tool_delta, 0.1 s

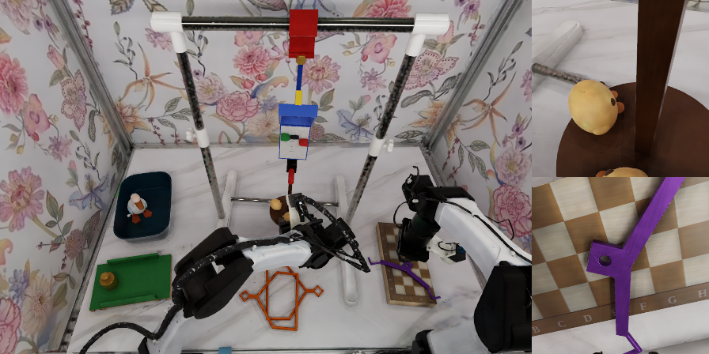R 356 778 377, 0 100 -1, -35 -1 -94, 25. L 63 775 485, -29 45 85, 95 2 32, 52. Camera 887, 0 77 64, 100 0 0

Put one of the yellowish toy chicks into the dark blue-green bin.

R500500500500500500501 L500500500500500500499
